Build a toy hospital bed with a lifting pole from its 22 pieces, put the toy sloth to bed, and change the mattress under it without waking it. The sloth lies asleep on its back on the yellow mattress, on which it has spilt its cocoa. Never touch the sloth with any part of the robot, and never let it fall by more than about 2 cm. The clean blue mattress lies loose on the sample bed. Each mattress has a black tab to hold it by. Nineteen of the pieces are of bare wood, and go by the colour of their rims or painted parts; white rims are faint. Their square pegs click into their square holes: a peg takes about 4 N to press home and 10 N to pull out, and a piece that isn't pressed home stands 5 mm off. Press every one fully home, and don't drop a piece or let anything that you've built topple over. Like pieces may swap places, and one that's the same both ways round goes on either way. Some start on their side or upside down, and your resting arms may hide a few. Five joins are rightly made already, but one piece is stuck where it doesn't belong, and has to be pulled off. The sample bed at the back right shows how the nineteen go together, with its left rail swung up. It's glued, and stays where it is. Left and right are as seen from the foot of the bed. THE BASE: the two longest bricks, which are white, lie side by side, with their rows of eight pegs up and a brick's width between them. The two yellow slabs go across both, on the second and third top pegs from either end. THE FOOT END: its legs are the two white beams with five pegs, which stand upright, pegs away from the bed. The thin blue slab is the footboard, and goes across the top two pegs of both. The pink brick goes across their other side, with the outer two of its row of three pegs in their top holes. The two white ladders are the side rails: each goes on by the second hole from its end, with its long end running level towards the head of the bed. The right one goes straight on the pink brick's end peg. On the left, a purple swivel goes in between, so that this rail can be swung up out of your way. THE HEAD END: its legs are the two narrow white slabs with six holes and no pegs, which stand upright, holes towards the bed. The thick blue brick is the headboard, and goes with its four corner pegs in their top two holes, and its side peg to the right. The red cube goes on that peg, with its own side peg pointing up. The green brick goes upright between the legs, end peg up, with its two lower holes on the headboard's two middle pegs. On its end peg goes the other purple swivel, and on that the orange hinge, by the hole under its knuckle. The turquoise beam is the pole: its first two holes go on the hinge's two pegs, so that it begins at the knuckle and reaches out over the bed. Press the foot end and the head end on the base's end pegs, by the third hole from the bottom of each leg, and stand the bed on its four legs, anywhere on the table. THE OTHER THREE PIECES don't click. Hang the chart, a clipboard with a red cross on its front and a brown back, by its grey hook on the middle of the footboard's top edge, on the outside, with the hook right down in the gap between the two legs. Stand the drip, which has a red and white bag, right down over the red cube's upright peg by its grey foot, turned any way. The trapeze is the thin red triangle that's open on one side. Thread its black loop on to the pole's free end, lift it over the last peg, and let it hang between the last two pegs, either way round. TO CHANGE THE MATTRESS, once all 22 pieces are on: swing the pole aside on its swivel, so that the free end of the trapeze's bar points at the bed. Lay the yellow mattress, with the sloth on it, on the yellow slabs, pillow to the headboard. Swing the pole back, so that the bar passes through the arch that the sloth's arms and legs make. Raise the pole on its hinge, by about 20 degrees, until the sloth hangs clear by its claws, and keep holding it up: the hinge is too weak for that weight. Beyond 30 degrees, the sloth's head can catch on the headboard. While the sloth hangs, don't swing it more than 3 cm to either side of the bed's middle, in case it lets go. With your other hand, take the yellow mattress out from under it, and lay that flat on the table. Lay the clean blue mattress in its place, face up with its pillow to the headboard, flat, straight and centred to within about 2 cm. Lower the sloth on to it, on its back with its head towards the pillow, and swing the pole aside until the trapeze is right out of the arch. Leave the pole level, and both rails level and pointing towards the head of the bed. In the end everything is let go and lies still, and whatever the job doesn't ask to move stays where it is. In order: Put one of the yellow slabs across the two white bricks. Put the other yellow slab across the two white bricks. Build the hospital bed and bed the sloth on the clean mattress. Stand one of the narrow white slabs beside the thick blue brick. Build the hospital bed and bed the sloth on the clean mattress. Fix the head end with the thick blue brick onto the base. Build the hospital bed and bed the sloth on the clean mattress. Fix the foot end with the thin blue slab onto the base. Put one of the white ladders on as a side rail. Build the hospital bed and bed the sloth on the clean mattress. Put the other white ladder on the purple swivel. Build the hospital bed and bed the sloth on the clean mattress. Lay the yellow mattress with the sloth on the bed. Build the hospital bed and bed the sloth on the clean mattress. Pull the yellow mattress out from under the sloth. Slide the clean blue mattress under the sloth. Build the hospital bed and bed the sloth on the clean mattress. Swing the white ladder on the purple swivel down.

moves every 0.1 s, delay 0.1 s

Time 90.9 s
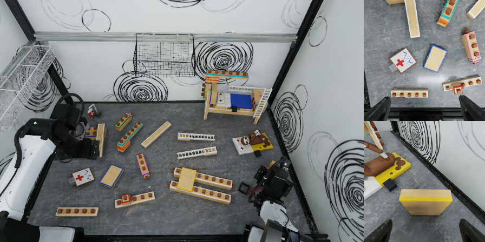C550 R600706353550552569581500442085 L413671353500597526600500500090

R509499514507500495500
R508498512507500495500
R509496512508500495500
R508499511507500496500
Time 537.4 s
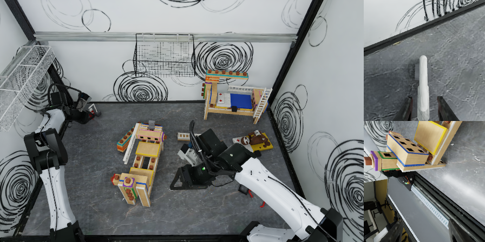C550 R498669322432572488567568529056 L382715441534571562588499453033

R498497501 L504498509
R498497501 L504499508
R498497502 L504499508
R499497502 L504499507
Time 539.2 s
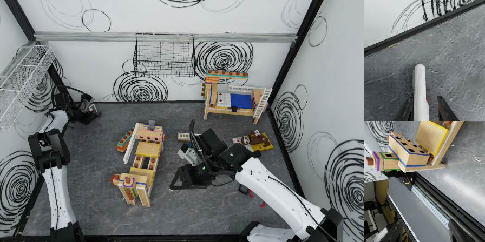C550 R498668322432572488567568529056 L383719443534571562588500452033

L501494504
L501494504
L501493504
L501493504
L501494504
L501495503
L501495503
L502495503
L502495503
L501495503
L501495503
L501495503
L501495503
L501495503
L501495503
L501495503
L501495503
L500495503
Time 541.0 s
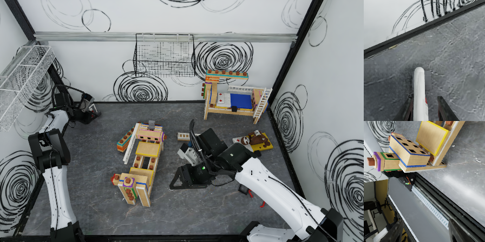C550 R498668322431572488567568530056 L384718444534570562588500452033

L500496502
L499498501
hold
hold
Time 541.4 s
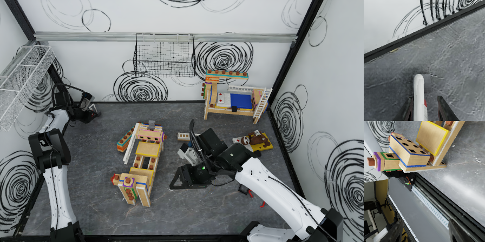C550 R498668322431572488567568530056 L384717445534570563588501452033

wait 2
L499501500499499500468
L499501500499499500468
L499501499499500500487
L500502498499500500491
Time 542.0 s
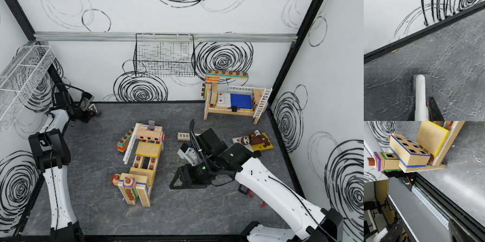C550 R498668322431572488567568530056 L384717445534569563588501452010

L500502498499500500491
L500502498499500500491
L500502498
L500502498
L500502498
L499502498
L500502498
L500502498
L500502498
L500502498
L500502498
L500502498
L500502499
L500502499
L499501499
L499502498
L500501499
L500502499
L500501499
L500501499
L500501499
L499502499
L500501499
L499502499
L500502499
L500501499
L499501499
L500498497498500500491
L501495495497500499491
L500486494496500499491
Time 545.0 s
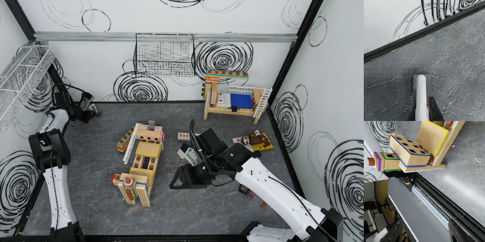C550 R498668322431572488567568530056 L384717445534570563588500452010

L500478495497500499491
L503469495497499500491
L507466495498498500491
L518465489495498500491
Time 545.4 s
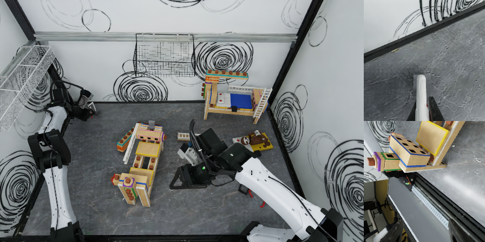C550 R498668322431572488567568530056 L384712443534572560588497453010

L528458485494497500491
L537444480494497501491
L542433475495497502491
L543431467494497502491
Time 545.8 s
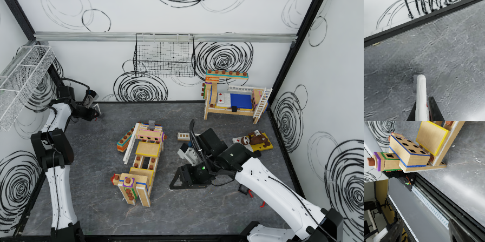C550 R498668322431572488567568530056 L393709438534579551589491454010

L543437461492496502491
L540446453490495503491
L539452448488495504491
L536455442488495504491
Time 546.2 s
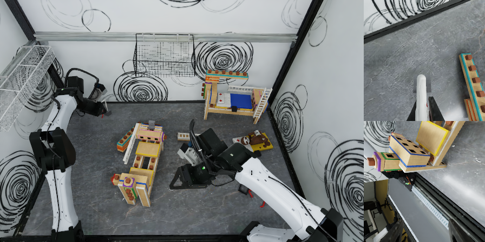C550 R498668322431572488567568530056 L409694427531585543589490456010

L534454440490495505491
L529456436490495506491
L526456435491495507491
L523459434492494507491
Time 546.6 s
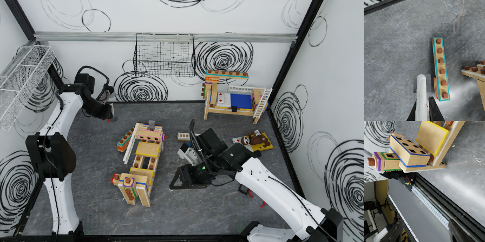C550 R498668322431572488567568530056 L422683410526591532590489458010

L521464431493494508491
L518467429494493509491
L515467429496493509491
L511469430498492510491
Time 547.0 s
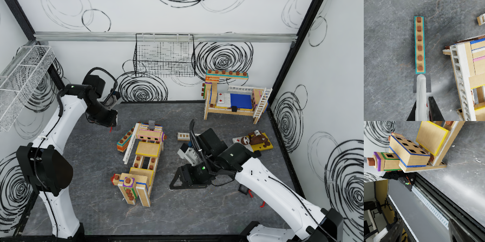C550 R498668322431572488567568530056 L431674390518595525591493460010

L507471430500491511491
L503474430503489511491
L500476431506487511491
L498477434513484509491
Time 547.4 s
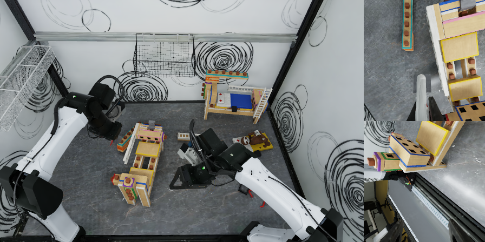C550 R498668322431572488567568530056 L438667369508597524593502463010

L497477438520481507491
L498479443528480500491
L500480449535479493491
L499486459535482486491
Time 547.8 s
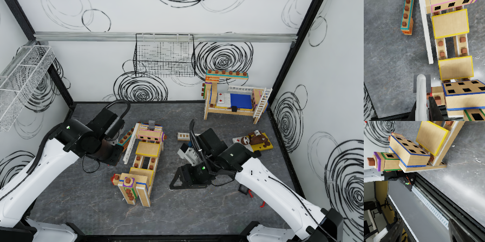C550 R498668322431572488566568530056 L441662345499592539595513470010

L499490468533484481491
L497497480527487479491
L497502487522489480491
L496507496515491485491
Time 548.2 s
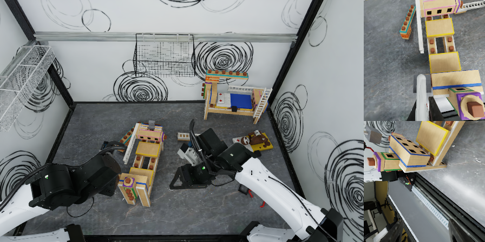C550 R498668322431572488566568530056 L443663330509578562597507477010

L496511502511492490491
L497506507508493494491
L498500507507495495491
L499492507506496495491
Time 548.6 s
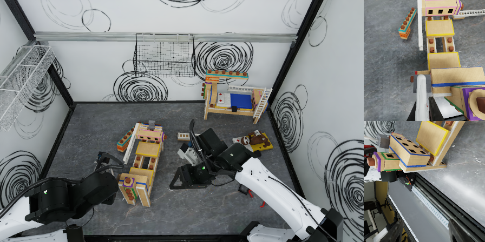C550 R498668322431572488566568530056 L442669328512573567598502481010

L498492506506496496491
L496493505505497497491
L496493505505497497491
L496493504505497497491
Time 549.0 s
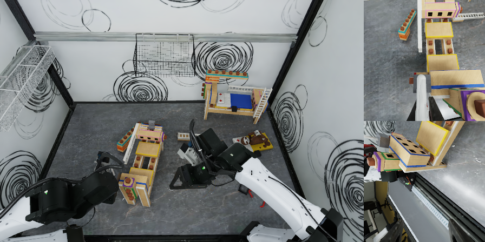C550 R498668322431572488566568530056 L443669329512573568598500482010

L496493504505497498491
L496494504505497498491
L496494504505497498491
L496494504505497498491
L496494504505497498491
L496494504505497498491
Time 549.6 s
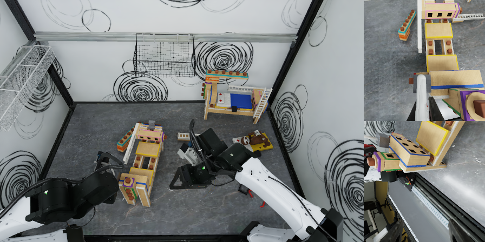C550 R498668322431572488566568530056 L443668329513572568598500482010

L495494504505497498491
L495494504504497498491
L495494504504498498491
L495494504504498498491
L496494504504498498491
L496494504504498498491
L496494504504498498491
L496494504504498498491
L496494504504498498491
L496494504504498498491
L496495504504498498491
L497496503504498499491
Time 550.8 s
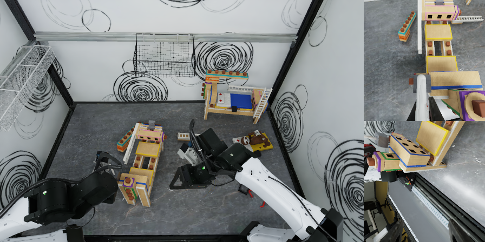C550 R498668322431572488566568530056 L443668329513571569598498483010

L498499502
L499500502
hold
hold
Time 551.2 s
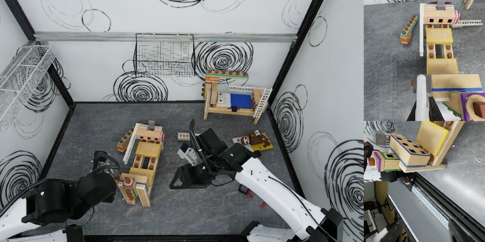C550 R498668322431572488566568530056 L442667330513569571599498484010

hold
L501502501
L501503501501498501491
L502504501
L502505501
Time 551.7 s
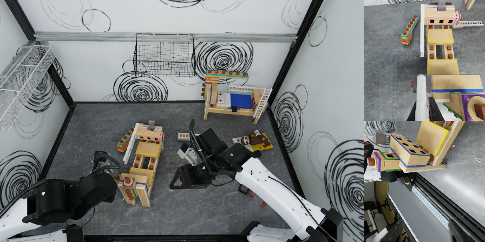C550 R498668322431572488566568530056 L442667330512569572599498485010

L501506500
L500506500
L501505499500500499491
L501504499
